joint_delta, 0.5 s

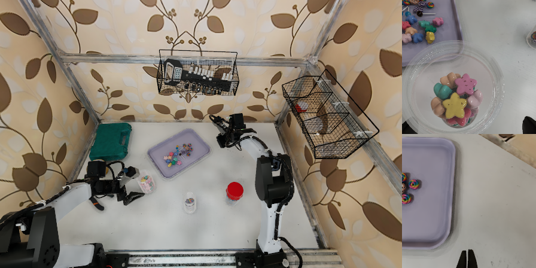R joints 8 122 96 -26 -19 -23, 535 -167 101, 52 41 -75, 62 -78 0, 0. L joints 6 83 38 -23 50 59, 282 203 82, 31 -74 -59, -91 -42 5, 95. Camera -61 -50 850, 64 -3 -77, -1 -100 2

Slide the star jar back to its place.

R499504497502500500500 L583445603278527613501
